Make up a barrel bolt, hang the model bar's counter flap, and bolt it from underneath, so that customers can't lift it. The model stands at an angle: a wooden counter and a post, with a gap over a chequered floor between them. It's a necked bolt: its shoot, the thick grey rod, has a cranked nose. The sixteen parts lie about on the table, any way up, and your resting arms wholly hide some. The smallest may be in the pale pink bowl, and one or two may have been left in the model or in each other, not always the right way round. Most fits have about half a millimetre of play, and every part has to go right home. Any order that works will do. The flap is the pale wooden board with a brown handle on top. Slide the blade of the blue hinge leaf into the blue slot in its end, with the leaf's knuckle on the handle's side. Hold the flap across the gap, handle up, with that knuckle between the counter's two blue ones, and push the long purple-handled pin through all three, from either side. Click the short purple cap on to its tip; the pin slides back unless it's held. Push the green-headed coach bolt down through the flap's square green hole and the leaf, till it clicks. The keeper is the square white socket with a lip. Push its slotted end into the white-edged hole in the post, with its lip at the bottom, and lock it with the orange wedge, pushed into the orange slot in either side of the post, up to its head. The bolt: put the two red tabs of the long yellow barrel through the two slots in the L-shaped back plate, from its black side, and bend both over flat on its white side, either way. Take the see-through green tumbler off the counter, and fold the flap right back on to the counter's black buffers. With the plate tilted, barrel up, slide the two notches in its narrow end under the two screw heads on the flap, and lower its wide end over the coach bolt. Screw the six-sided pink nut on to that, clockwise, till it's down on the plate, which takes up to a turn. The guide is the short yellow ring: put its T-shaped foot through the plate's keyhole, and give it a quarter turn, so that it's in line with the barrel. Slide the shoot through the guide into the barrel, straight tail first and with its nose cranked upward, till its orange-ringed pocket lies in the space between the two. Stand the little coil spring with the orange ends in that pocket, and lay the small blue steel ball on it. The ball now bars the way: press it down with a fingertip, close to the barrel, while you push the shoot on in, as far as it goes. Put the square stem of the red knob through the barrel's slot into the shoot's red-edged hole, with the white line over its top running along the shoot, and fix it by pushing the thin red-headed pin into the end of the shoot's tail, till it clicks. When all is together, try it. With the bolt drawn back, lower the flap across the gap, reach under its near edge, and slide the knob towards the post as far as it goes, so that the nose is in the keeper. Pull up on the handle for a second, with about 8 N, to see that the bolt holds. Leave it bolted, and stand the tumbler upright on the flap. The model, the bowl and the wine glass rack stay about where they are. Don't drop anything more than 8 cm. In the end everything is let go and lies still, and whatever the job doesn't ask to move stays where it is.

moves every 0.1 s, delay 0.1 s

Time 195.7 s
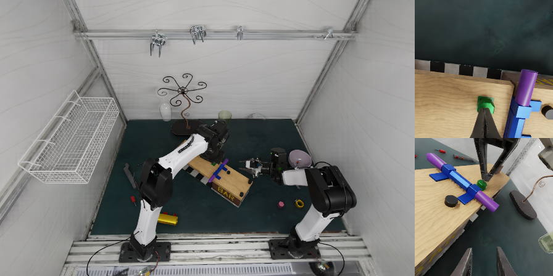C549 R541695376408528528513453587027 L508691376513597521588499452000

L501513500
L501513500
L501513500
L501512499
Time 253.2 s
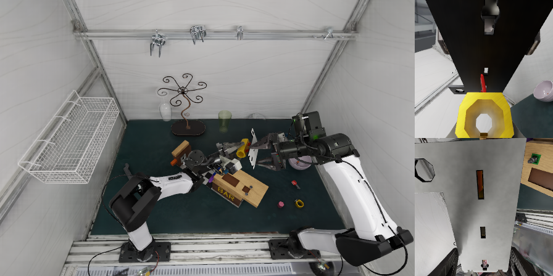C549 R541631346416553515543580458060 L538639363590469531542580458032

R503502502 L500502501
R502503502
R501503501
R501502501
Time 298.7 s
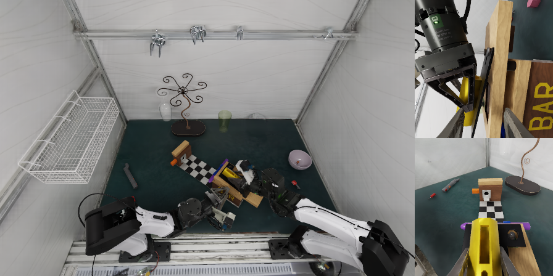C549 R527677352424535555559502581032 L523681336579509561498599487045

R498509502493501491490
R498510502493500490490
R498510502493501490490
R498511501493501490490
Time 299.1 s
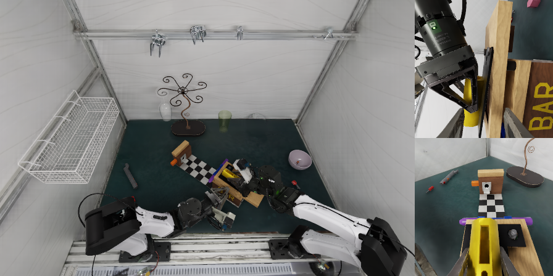C549 R526679352427544552559502581032 L523681336579509561498599487045

R498508501495501492490
R498506500497501495490
R499504500498500496490
R499503500499500497490
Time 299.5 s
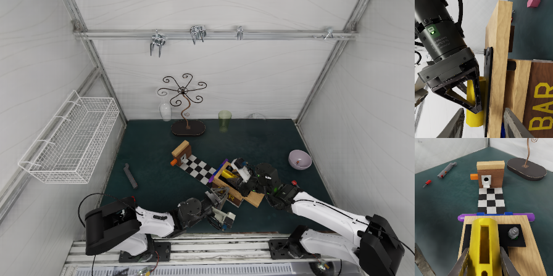C549 R526681352429549551559502581032 L523681336579509561498599487045

R499503500499500497490
R499503500499501497490
R499503500
R499502500
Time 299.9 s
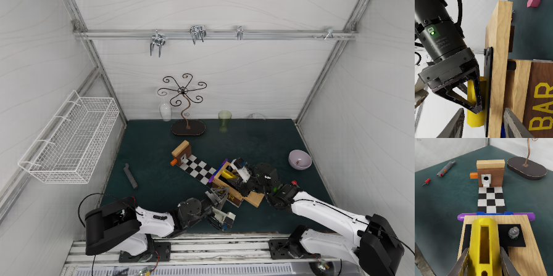C549 R526681352430550551559502581032 L523681336579509561498599487045

hold
hold
hold
hold
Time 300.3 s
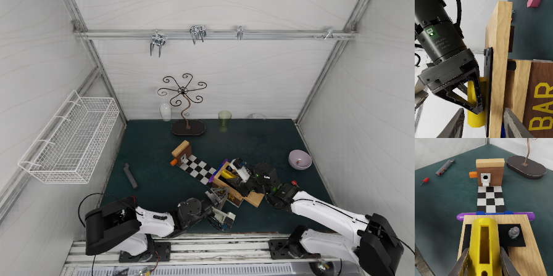C549 R526681352431551551560501580032 L523681336579509561498599487045

hold
R500500500
R500500500500500500514
R500500500500500500508
R500500500500500500507
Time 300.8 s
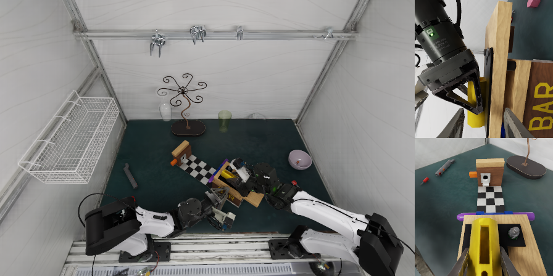C549 R526681352431551551560501580037 L523681336579509561498599487045

hold
R501503499
R501503499
R501503499
R509497494
R518491488
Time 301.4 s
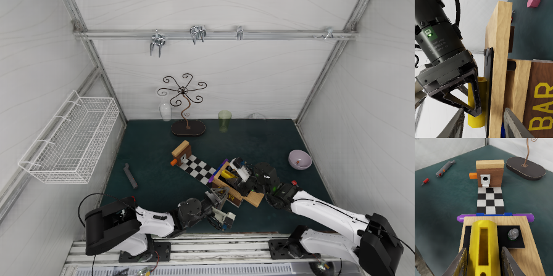C549 R526680352431551551560501580040 L523681336579509561498599487045

R525485483
R529484480
R529486482496501497500
R528485484494501495500
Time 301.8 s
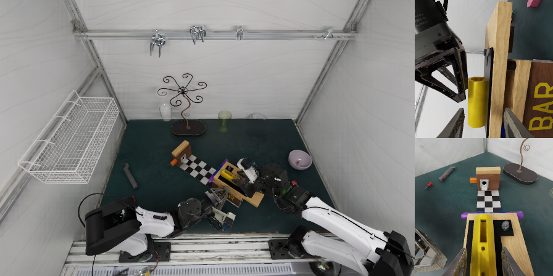C549 R532673348430547554561500579040 L523681336579509561498599487045

R533477495488506491500
R540472503483511487500
R553486506475518482500
R563509503468522478500
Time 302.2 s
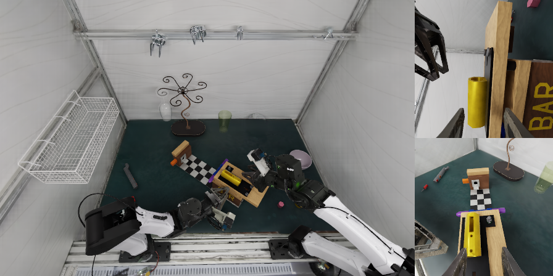C549 R542660351438554557568501573040 L523681336579509561498599487045

R571538492462524475500
R574552483459525475500
R571558472461524478500
R567557467463523481500
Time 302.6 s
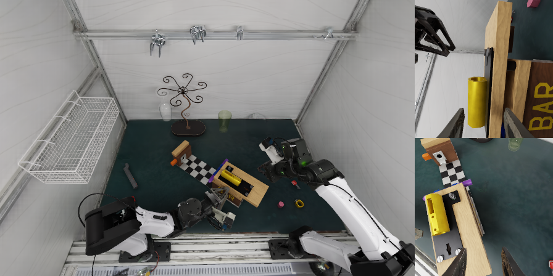C549 R561665354467581548585504552040 L523681336579509561498599487045

R559558463467520484500
R553562461468519486500
R546568460469517488500
R540568462472515490500
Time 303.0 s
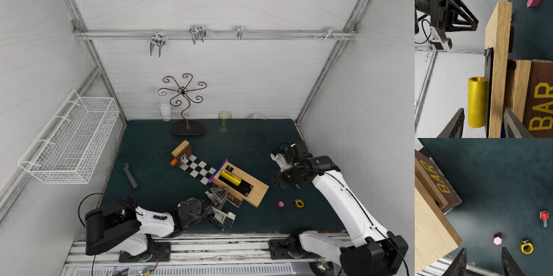C549 R579682348489596526595502532040 L523681336579509561498599487045

R531568467477513493500
R525569472482511494500
R515547483489507496500
R509524491495505498500
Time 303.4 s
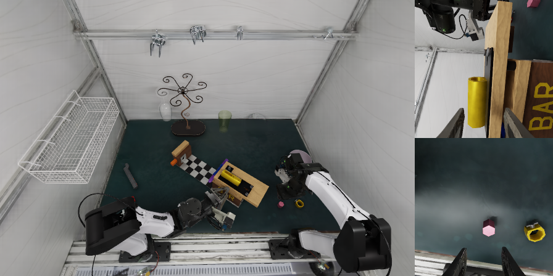C549 R588703339500600503598500520040 L523681336579509561498599487045

R505506498499503499500
R504504495498503500500
R503504491497503500500
R503504489496503500500
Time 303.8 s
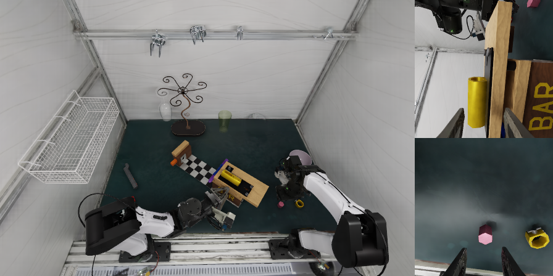C549 R589706340501600504598499519040 L523681336579509561498599487045

R502504489496502500500
R502503491497501500500
R501501493
R500500495
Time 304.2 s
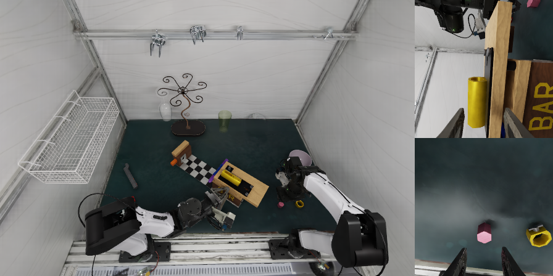C549 R590707338501600502599499517040 L523681336579509561498599487045

R500499497
hold
hold
hold
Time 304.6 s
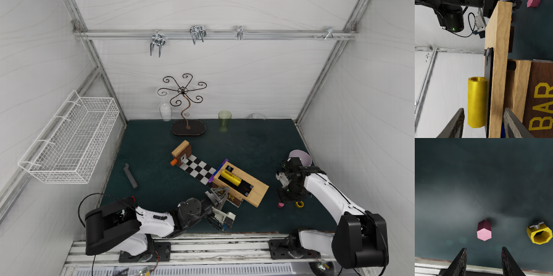C549 R590707337501600501599499517040 L523681336579509561498599487045

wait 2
R500511499 L494499506487500495500
R500522498499499500500 L488498513474499491500
R500528500 L483495517464499486500
R500526505 L485492516459500483500
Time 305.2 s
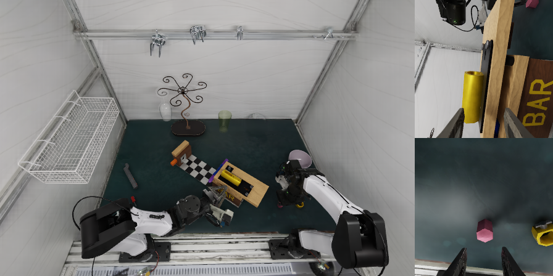C549 R590711335501600498599499517040 L520682339578514561503597475045

R499520510503499500500 L488496513455502483500
R499516511504499500500 L489500510453503484500
R499510511504499500500 L488500508452504484500
R500506509503499500500 L488498507452504483500
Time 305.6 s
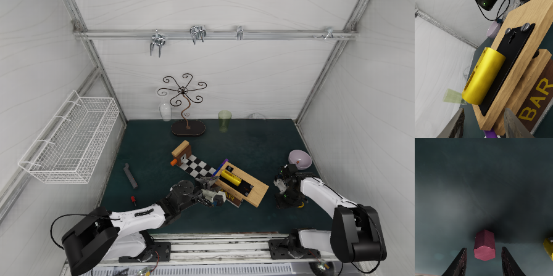C549 R590717334501600498599499517040 L514680347579523557521577440045

R500503507 L488496506452505482500
R500502506 L489494505453505482500
R500502504 L490493504453505481500
R500502504 L490494505452505482500
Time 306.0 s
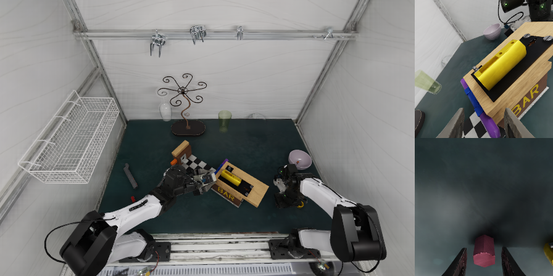C549 R590718336501600500599499517040 L508680352584530546533540414045

R500502503500499500460 L489493505452505482500
R500501502500499500460 L489491505453504481500
R500490502500499500479 L489489505454504481500
R500481502500499500479 L488489505454504481500
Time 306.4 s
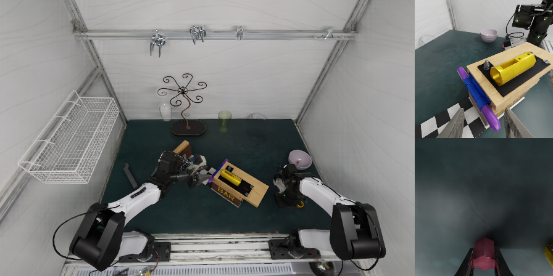C549 R590718336501600500598499517022 L503680357589532532537492407045

R499470503501498500479 L487487507454504481500
R499463505501496499490 L486486508455504481500
R494456514501486498490 L486485508455504481500
R490452523500477497490 L486485508455503481500
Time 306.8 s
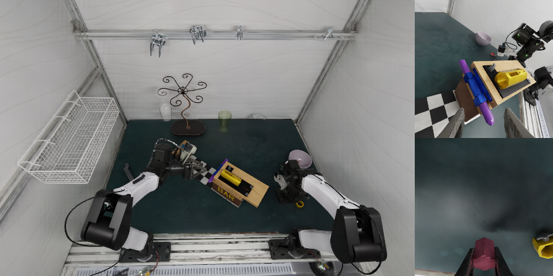C549 R590711339501600502598499519022 L498679361594526520532446422045

R483449531499466495490 L491486503468504485500
R479449533498460494490 L496488499481504490500
R474449530497456493490 L500487497493504494500
R473449527497454492490 L501488499499503496500
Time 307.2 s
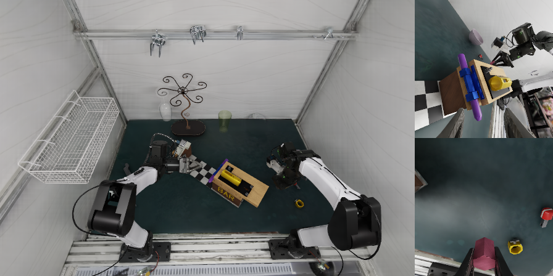C549 R584695352504600506587494548022 L495678362597519512523420445045

R470450523496452492490 L500489501501502498500
R468452520496451491490 L500490502502501498500
R466462513495450492490 L500492502
R464471507494449493490 L499497501
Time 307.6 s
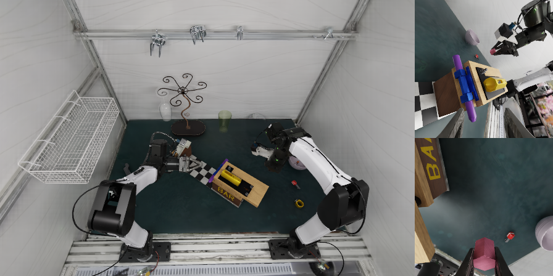C549 R572679365506599511555487582022 L496676362598517511520419445045

R464483500493449494490 L499498500
R462490499494449496490
R460494497495449497490
R457495497496449499490
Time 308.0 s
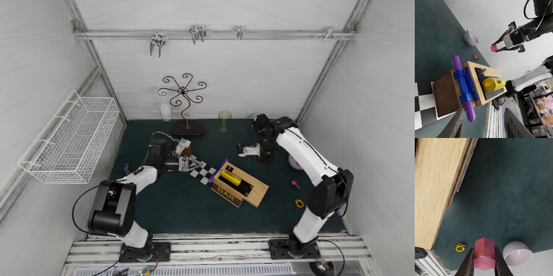C549 R559674368506599511508488599022 L496676362598516510519419445045

R455495496496448500490
R453495495496448500490
R452496492496448501490
R451497489496448501490
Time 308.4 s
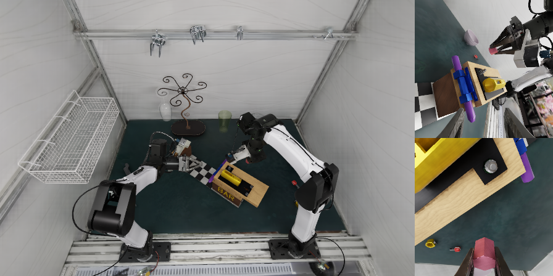C549 R545673369502599512459490591022 L496676362598516511519419445045

R452499485496449501490
R453499484496450500490
R463503484495459499490
R473506485493468498490
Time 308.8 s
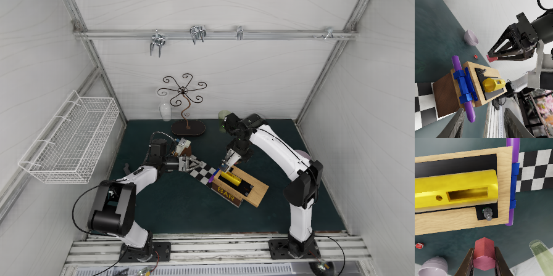C549 R530673367496599511421490561022 L496675362598516511519419445045

R487505486493480498490
R495501488494489499490
R498498488496494500490
R498497489496496500490
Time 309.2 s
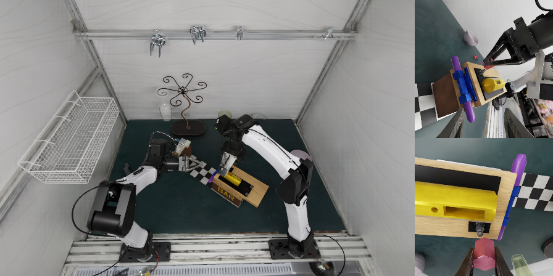C549 R526675366496600507411494545022 L496675362598516511519419444045

R498497490497497501490
R497497490497498501490
R497497491497498501490
R498497493
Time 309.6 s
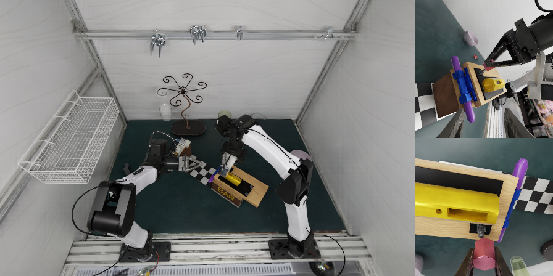C549 R525675365496600506410494543022 L496675362598516511519419444045

R500497495
R503499496
R504500496
R504500496
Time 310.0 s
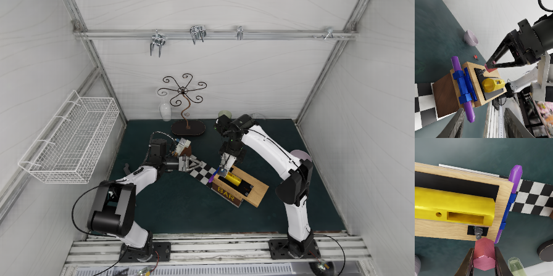C549 R524675365494600505410492542022 L496675362598516511519419444045

R504500496
R504500496
R504500496
R504500496
R504500496
R504500496
R504500496
R505502496
R506503496500501498490
R506503496
R505501497
R502496500
R502495500
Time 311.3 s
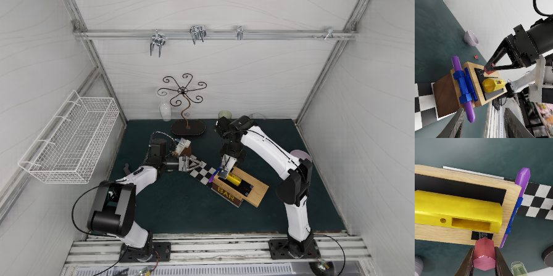C549 R525677363496600503409495542022 L496675362598516511520419445045

R502496501
R501496501
R500498502
R499500503
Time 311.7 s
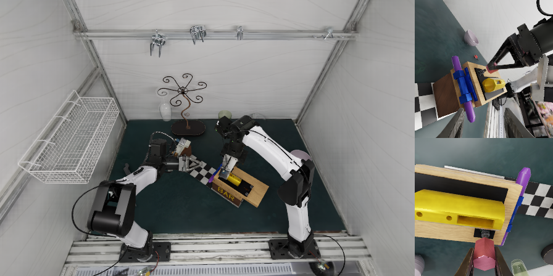C549 R526675363496600504409495542022 L496675362598516511520419445045

R499501503
R498501503
R498501503
R498501503
R497500503
R497500503
R497500503
R497500503
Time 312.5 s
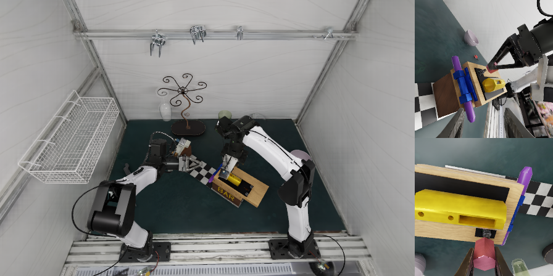C549 R526675363497600504410495543022 L496675362598516511520419445045

R497500503
R497500503
R497500503
R497500503
R497500503
R497500503
R497500503
R497500503
R497500503
R498500503
R498500502
R498500502
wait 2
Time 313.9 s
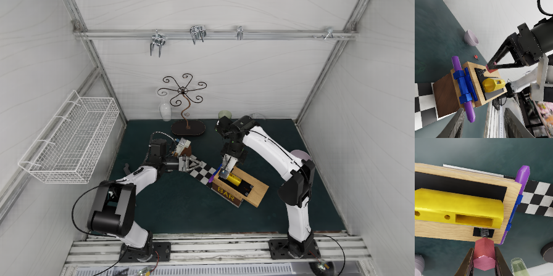C549 R526675364496600505410494543022 L496675362598516511520419445045

hold
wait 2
R501503500498500499490
R502505500497500498490
R502505500497500498490
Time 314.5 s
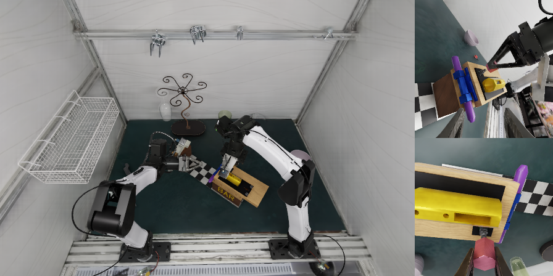C549 R525675364495600506410493543022 L496675362598516511520419445045

R503506498497500497490
R504507497496500497490
R504508497496500497490
R504510497496500497490
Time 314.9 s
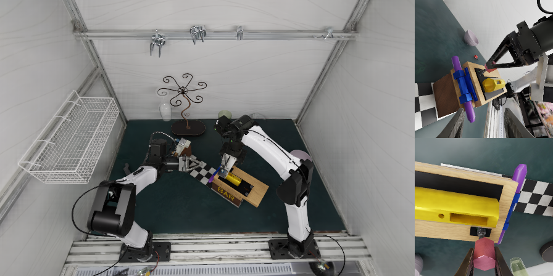C549 R525676364496600505410494543022 L496675362598516511520419445045

R504511497496500497490
R504512497496500497490
R504514497495500496490
R504515497494500495490
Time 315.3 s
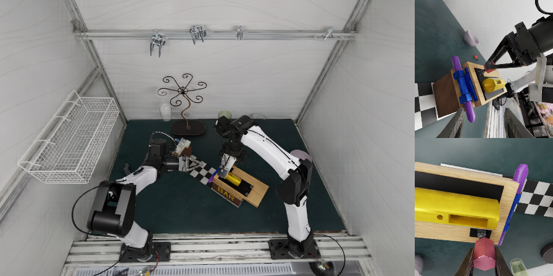C549 R525676364497600504410495543022 L496675362598516511520419445045

R504516497494500495490
R504512498495500496490
R503509499497500498490
R502507499497500498490
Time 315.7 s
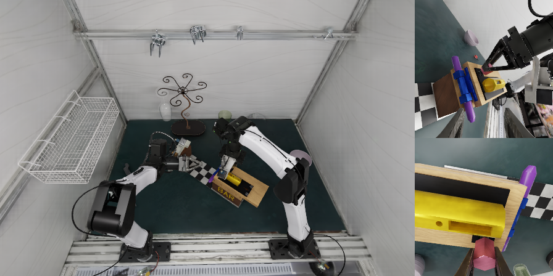C549 R526679364500600501410499543022 L496675362598516511520419445045

R502505499
R502505499
R502505499
R503504499
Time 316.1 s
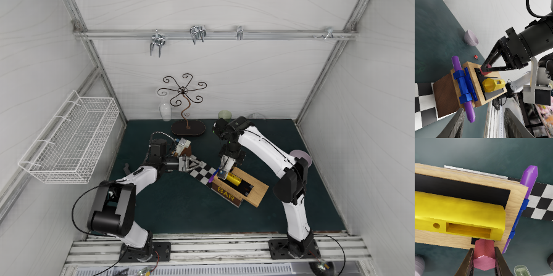C549 R525679364500600501410500543022 L496675362598516511520419445045

R502504499
R502504499
R502504498
R502504498
R502504498
R501504498
R501504498
R501504498
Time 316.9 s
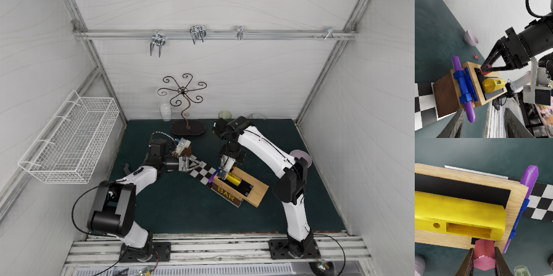C549 R526680364501600500410501543022 L496675362598516511520419445045

R501501498
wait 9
R501501499500512501490
R500501500500523501490
R500501500500533501490
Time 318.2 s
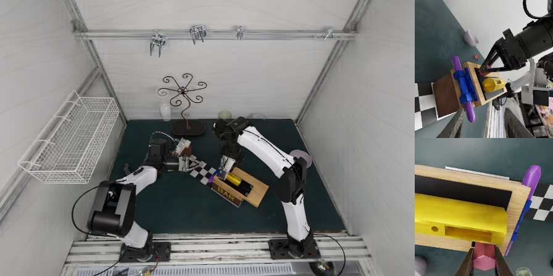C549 R526680364501600499411501546022 L496675362598516511520419445045

R500501500500539501490
R500501499500543501490
R500501500500544501490
R499501500500545501490
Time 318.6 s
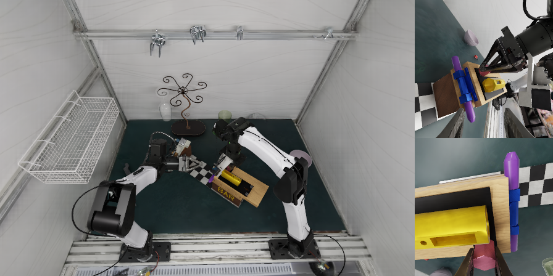C549 R526680364501600500432501573022 L496675362598516511520419445045

R499501500500545501490
R499501500500546501490
R499501500500546501490
R499501501500546501490
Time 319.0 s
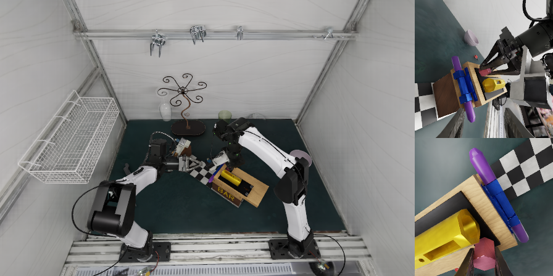C549 R526681364501600500467501594022 L496675362598516511520419445045

R499501501500546501490
R499500501501546501490
R498501500501546501490
R498501501501545501490
